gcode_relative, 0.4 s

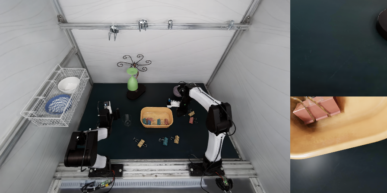R 343 -183 105, -14 16 -98, 93 -32 -18, 28. L 382 319 102, 91 5 -42, 8 -99 7, 88. Camera -133 78 880, 64 -1 -77, -1 -100 1

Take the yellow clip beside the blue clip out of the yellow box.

T1 G91 G1 X1.2 Y98.5 Z-8.5 A10.6 B4.3 C1.8 S25.5
T2 G91 G1 X0.0 Y0.0 Z0.0 A0.0 B0.0 C0.0 S88.0
